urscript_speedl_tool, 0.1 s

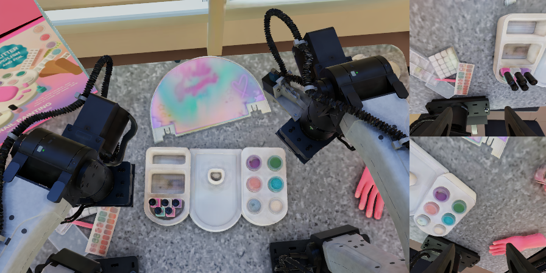R 176 663 172, 0 100 0, 76 0 65, 59. L -164 662 79, 0 100 -1, 100 0 0, 60. Camera 815, 0 97 25, 100 0 0

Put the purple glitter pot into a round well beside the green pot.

halt
